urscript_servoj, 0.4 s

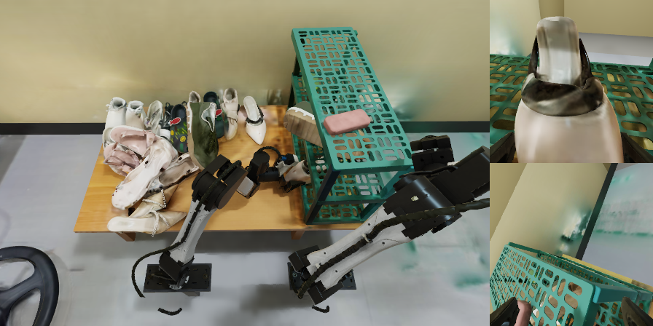R joints -64 60 104 -74 -27 34, 162 -391 461, 74 -50 -45, -65 -36 -67, 93. L joints -38 136 66 56 43 9, 359 -193 58, 14 -97 -18, -99 -15 1, 90. Camera -149 26 953, 53 -1 -85, -1 -100 1
servoj([-1.1128, 1.0409, 1.8111, -1.2933, -0.4673, 0.5926]) # right
rq_move(0) # right
servoj([-0.6599, 2.3781, 1.1605, 0.9739, 0.7486, 0.1502]) # left
rq_move(10) # left

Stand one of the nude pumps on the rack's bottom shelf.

servoj([-0.7129, 2.4043, 1.2738, 0.7782, 0.7218, 0.2230]) # left
rq_move(119) # left
